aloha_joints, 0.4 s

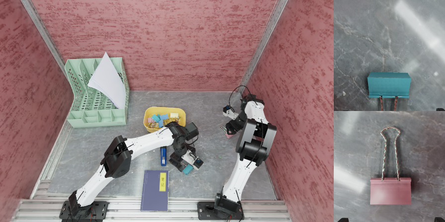R joints -22 120 97 -64 -5 -53, 389 -440 67, 7 5 -100, 53 -85 -1, 77. L joints -59 139 124 -69 23 72, 195 -157 60, -29 -29 -91, -73 68 2, 77. Camera -117 -64 886, 61 0 -79, 0 -100 0
[-1.035, 2.428, 2.167, -1.198, 0.408, 1.256, 0.83, -0.381, 2.090, 1.695, -1.126, -0.093, -0.925, 0.83]

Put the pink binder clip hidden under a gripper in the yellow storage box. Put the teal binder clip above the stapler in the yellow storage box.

[-1.054, 2.476, 2.123, -1.111, 0.421, 1.264, 0.83, -0.379, 2.132, 1.602, -0.993, -0.094, -0.921, 0.83]
